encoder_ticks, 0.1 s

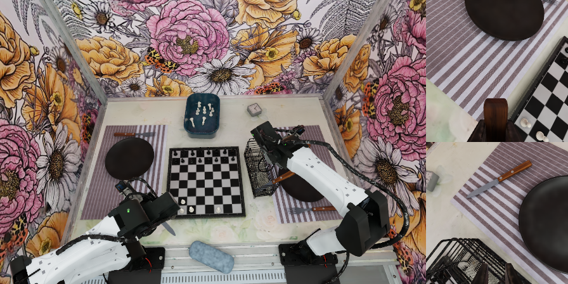R joints 30 87 72 -55 34 74, 334 -219 175, 53 -35 -77, -71 -68 -19, 17. L joints -56 49 44 -77 -41 -95, 161 265 151, 59 29 -75, 61 -77 19, 17. Camera -92 38 927, 53 -2 -85, -3 -100 0
2391,3034,2871,1421,2436,2892,17,1414,2611,2543,1175,1586,965,17

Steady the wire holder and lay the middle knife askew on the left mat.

2313,3093,2925,1394,2372,2904,7,1626,2593,2512,1270,1632,1173,13
